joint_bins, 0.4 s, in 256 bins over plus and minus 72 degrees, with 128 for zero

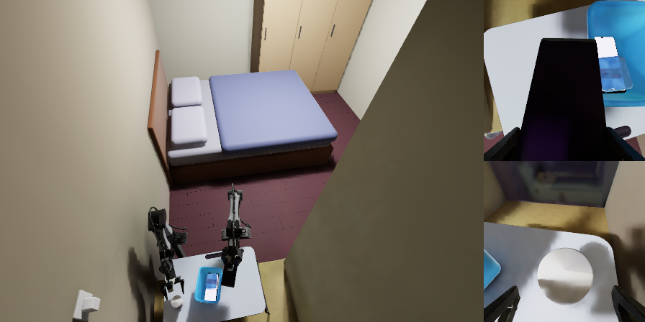R joints 9 89 22 41 -6 -3, 377 -155 86, 87 24 -43, 26 -97 -1, 92. L joints -7 63 59 -58 4 2, 260 188 190, 46 -13 -88, -19 -98 5, 80. Camera 714 210 1604, -67 6 -74, 9 100 0

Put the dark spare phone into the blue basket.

128 128 128 128 128 128 253 91 161 165 110 115 98 166
